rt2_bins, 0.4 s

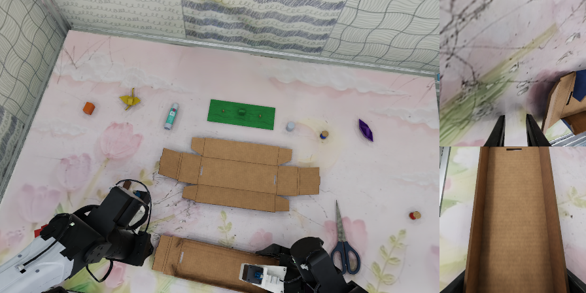R 140 -85 14, 4 65 -76, 100 -6 0, 85. L 156 182 24, -1 -29 -96, -6 -96 29, 24. Camera 150 12 767, 35 4 -94, 15 -99 1

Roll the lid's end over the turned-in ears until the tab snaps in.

0 128 128 128 128 128 128 16 127 117 129 114 129 128 186
